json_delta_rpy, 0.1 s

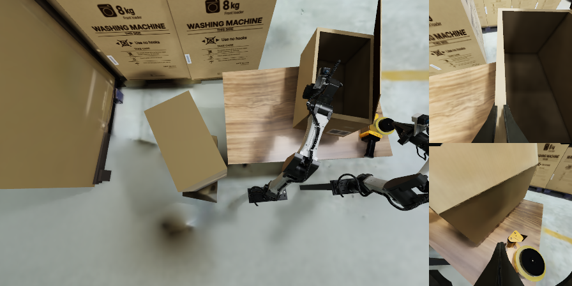R 266 -355 238, 82 37 -43, 41 -91 -1, 0. L 492 -14 258, 76 -22 -61, -28 -96 -1, 8. Camera 47 456 1193, 22 3 -97, -10 -99 -5

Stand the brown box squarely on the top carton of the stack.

{"left": {"rotation": {"roll": 0.2, "pitch": 0.0, "yaw": 0.2}, "grip": 0.00}}
